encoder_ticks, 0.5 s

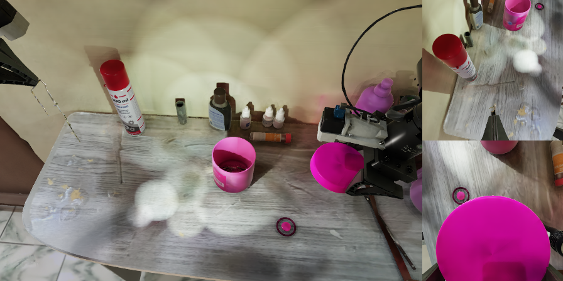R joints -15 91 75 -77 -21 -94, 271 -321 146, 5 36 -93, 98 -20 -3, 88. L joints 6 105 108 -89 42 83, 353 232 254, 12 -67 -74, -98 -19 1, 1. Camera 3 -113 595, 57 7 -82, 7 -100 -4
1876,3084,2898,1175,1810,980,88,2114,3241,3278,1034,2528,2994,1

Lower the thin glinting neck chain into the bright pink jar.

1876,3084,2898,1175,1810,980,47,2114,3241,3278,1034,2528,2994,0
